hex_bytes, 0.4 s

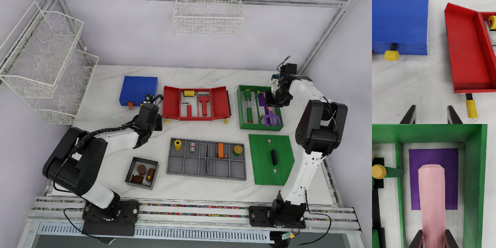R 415 801 588, 1 95 31, 100 0 -5, 22. L -126 785 496, 5 67 74, 100 -3 -3, 31. Camera 853, 2 86 51, 100 -2 0

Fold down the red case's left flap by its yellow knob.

7377F28817F67407FCFFF71BA097A67AC85C7F9A9A
